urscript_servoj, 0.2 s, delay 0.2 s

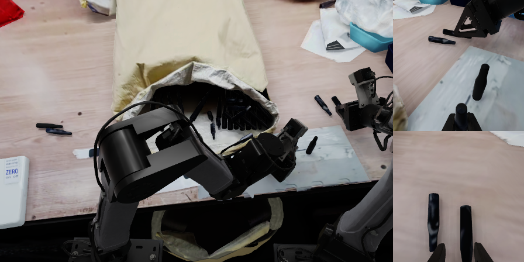R joints -31 106 49 5 -36 -36, 400 -347 33, 73 26 -63, 31 -95 -3, 31. L joints -62 114 45 45 -11 -6, 261 -183 51, 58 -70 -41, -77 -64 0, 14. Camera -119 -2 717, 54 8 -84, 4 -100 -6
servoj([-0.5416, 1.8449, 0.8495, 0.0871, -0.6289, -0.6339]) # right
rq_move(168) # right
servoj([-1.0820, 1.9828, 0.7828, 0.7767, -0.1842, -0.0991]) # left
rq_move(217) # left

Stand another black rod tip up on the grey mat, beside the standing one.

servoj([-0.5208, 1.9083, 0.8506, 0.2059, -0.6048, -0.6104]) # right
rq_move(170) # right
servoj([-1.0830, 2.0020, 0.7847, 0.8092, -0.1886, -0.0970]) # left
rq_move(255) # left
